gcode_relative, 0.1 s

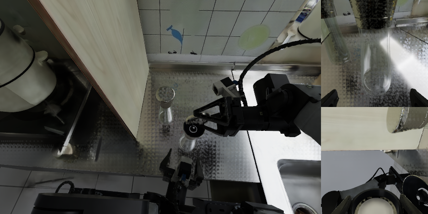R 225 -74 421, 4 98 -21, 8 -21 -97, 65. L 165 -54 243, 96 -21 -16, -22 -98 -3, 93. Camera 61 0 747, 51 7 -86, 8 -100 -3

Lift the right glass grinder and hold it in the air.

T1 G91 G1 X1.4 Y-12.5 Z-1.0 A-1.4 B-2.9 C-2.0 S63.1
T2 G91 G1 X7.7 Y-2.6 Z-1.0 A-0.2 B-0.9 C1.5 S93.2
